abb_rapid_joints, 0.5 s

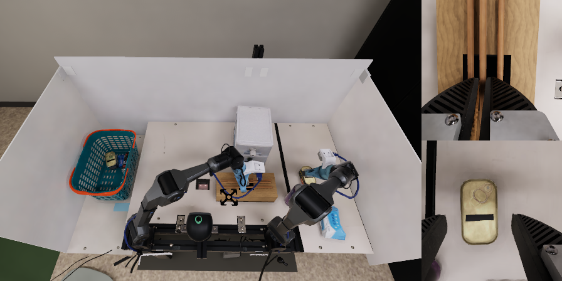R joints -54 87 -60 26 55 -68, 263 -492 248, 41 1 -91, 4 -100 0, 71. L joints -61 120 -109 -9 66 31, 218 -167 245, 2 -33 -94, -100 -2 -1, 6. Camera -193 -8 1178, 56 1 -83, 1 -100 0
T_ROB_R: MoveAbsJ [-53.9,87.1,-59.8,25.6,55.5,-67.7], vmax, fine, tool0;
T_ROB_R: g_MoveTo 71.0;
T_ROB_L: MoveAbsJ [-60.7,120.5,-108.6,-9.3,65.7,31.3], vmax, fine, tool0;
T_ROB_L: g_MoveTo 5.8;

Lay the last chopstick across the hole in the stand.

T_ROB_R: g_MoveTo 72.0;
T_ROB_L: MoveAbsJ [-60.7,121.1,-108.8,-10.4,65.2,32.4], vmax, fine, tool0;
T_ROB_L: g_MoveTo 0.0;
